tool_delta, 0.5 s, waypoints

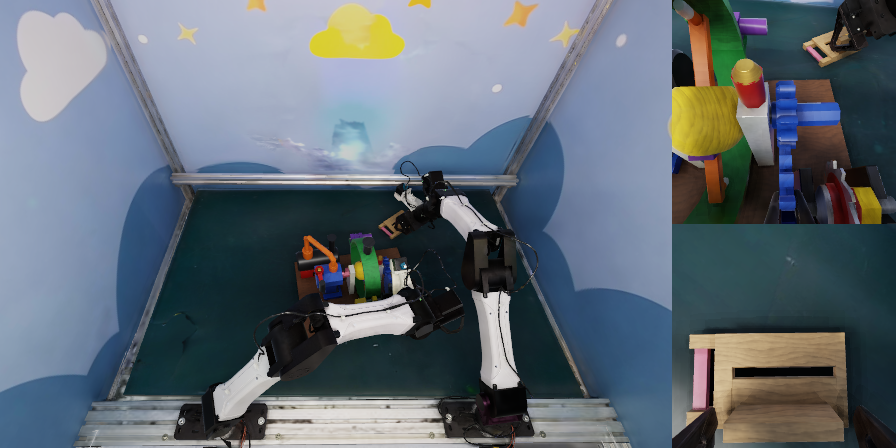R 253 842 714, -31 86 40, 79 0 62, 87. L 163 773 426, -13 56 81, 99 -2 17, 8. Camera 879, 1 77 64, 100 -2 0

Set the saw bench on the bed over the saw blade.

R500500500500500500463 L500500500500500500492
